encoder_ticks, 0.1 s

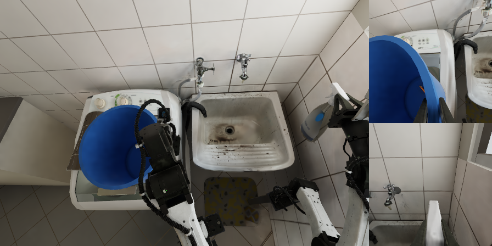R joints -34 38 65 -27 -14 0, 221 -328 729, 94 -34 0, -34 -94 0, 18. L joints 2 77 109 -71 1 23, 328 239 690, 78 1 -62, -22 -93 -29, 14. Camera 68 187 1217, 45 -6 -89, -32 -94 -10
1659,2479,2787,1737,1890,2052,18,2075,2930,3292,1246,2064,2308,14

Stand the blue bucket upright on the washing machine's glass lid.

1660,2479,2787,1737,1890,2052,1,2079,2921,3254,1292,2041,2318,0
